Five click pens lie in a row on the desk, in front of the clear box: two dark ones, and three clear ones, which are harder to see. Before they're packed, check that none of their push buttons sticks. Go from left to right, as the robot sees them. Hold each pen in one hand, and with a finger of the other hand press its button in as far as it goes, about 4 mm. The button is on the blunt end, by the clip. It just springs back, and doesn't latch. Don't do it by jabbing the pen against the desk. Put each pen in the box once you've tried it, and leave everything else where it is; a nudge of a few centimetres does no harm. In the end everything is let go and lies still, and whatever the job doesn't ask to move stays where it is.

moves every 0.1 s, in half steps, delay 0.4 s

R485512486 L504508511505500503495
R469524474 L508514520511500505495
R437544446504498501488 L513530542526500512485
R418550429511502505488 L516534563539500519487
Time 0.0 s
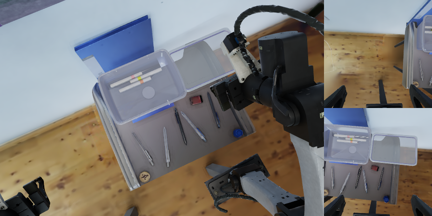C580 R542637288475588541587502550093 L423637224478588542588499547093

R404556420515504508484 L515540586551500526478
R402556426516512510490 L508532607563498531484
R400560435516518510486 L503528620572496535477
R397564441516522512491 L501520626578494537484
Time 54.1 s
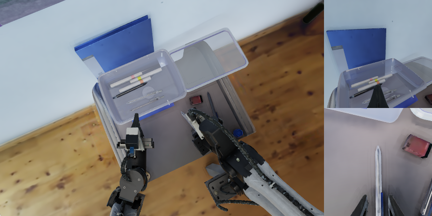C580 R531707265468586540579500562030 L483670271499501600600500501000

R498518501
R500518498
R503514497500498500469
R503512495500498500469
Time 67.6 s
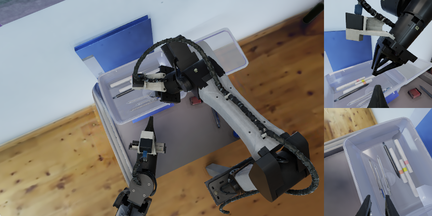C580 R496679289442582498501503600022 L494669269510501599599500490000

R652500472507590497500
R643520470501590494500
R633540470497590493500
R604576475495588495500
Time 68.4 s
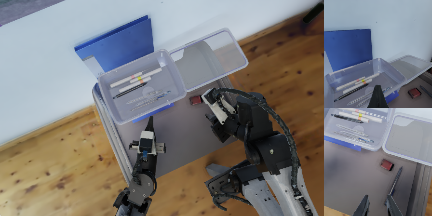C580 R540680274462581544578502563027 L494669269510501599599500490000

R522502538517532498500
R516486537517522498500
R514486530515514497500
R511488525513512497500
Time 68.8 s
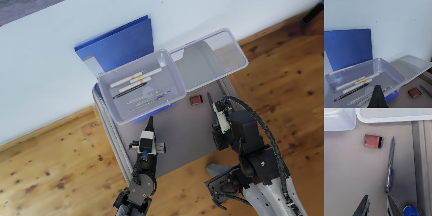C580 R548696268478586546593504537027 L494669269510501599599500490000

R511488523513510497500
R508490518511508496500
R505494512507504497500
R503500505
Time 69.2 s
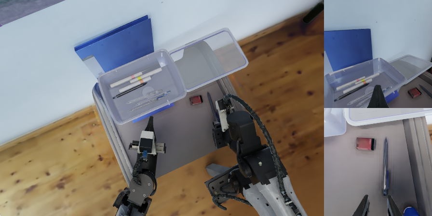C580 R549696270482585550595503530027 L494669269510501599599500490000

hold
hold
hold
hold
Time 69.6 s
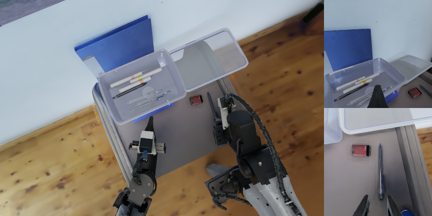C580 R550695272485582555597500526027 L494669269510501599599500490000

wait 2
R497512512
R495524523
R490544549
R485554571
R483554572507496504500
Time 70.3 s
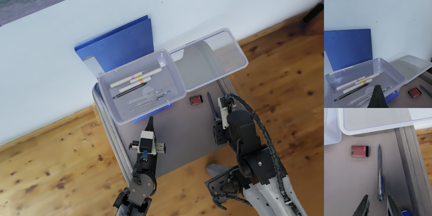C580 R550695273485582555597500526027 L494669269510501599599500490000

R478544567513494507500
R480522551519492508500
R480508541517494508500
R485502527515494508500
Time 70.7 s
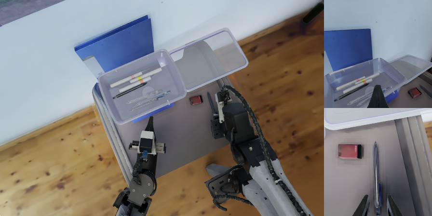C580 R551705277489586549597499524027 L494669269510501599599500490000

R488506518509494506500
R489508510505496503500
R493510504
R494510499500496502472
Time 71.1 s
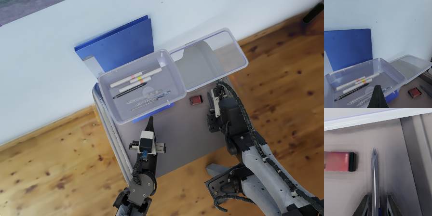C580 R549712282488585552597499524027 L494669269510501599599500490000

R497510495498496501472
R497510493496496501490
R498512491494496499491
R498512491494496499491
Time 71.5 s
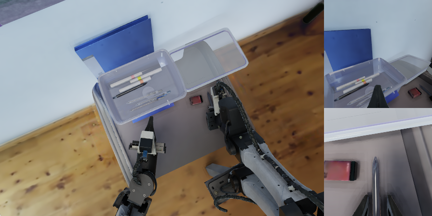C580 R548712285486582556597500525019 L494669269510501599599500490000

R498510491494498499491
R500510492494498499491
R500510492
R502510490
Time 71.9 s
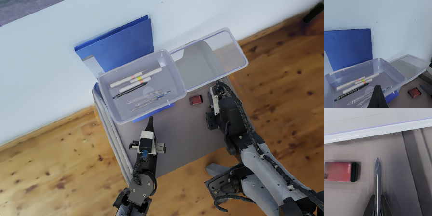C580 R548712285485581556597500525009 L494669269510501599599500490000

R500510490
R500510490494498501491
R500510490494498501491
R500510490494498501491
R500510490494498499491
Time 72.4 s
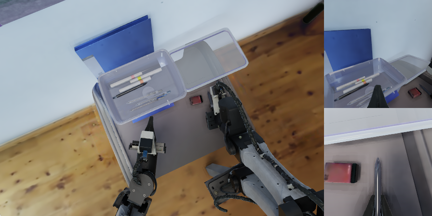C580 R548712286485581557597500526009 L494669269510501599599500490000

R500510490494498499491
R500510490494498499491
R500510490494498499491
R501510488494498499491
R501510488494498499491
R499490494494500501491
R500470500494500499491
R488426499491488502491
R475382502493478504491
R448346510497464512491
R432340502493452513491
R406366488485442513491
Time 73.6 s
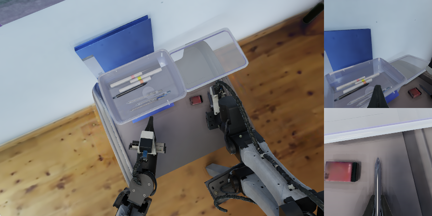C580 R548711285486583553596500527009 L494669269510501599599500490000

R388384480481436512491
R364414476480432514491
R353430480482434516491
R344446484486438517491
